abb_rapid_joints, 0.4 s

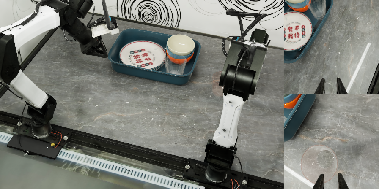R joints -6 95 62 -30 -21 -26, 392 -282 113, 47 31 -83, 45 -89 -8, 19. L joints -16 66 62 -58 26 38, 236 158 220, 29 -52 -80, -88 -48 0, 18. Camera -765 -302 1089, 68 22 -70, 31 -95 0
T_ROB_R: MoveAbsJ [-5.9,94.8,62.3,-29.6,-21.3,-25.8], vmax, fine, tool0;
T_ROB_R: g_MoveTo 18.9;
T_ROB_L: MoveAbsJ [-16.5,65.7,62.1,-57.8,25.5,38.1], vmax, fine, tool0;
T_ROB_L: g_MoveTo 17.7;

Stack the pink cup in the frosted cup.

T_ROB_R: MoveAbsJ [-8.4,92.8,61.6,-30.7,-24.1,-29.2], vmax, fine, tool0;
T_ROB_R: g_MoveTo 19.8;
